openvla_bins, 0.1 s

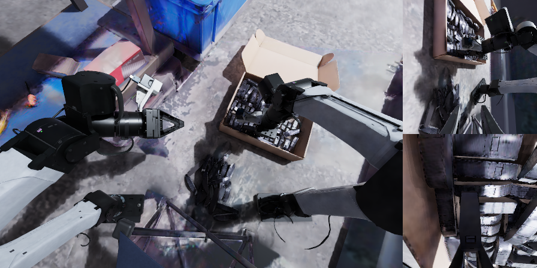R 232 -7 584, 2 38 93, 42 -84 33, 15. L -63 -26 394, 86 -3 52, 52 3 -85, 26. Camera 610, 0 -29 -96

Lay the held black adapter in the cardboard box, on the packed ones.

128 129 130 128 128 128 0 128 128 128 128 128 128 70
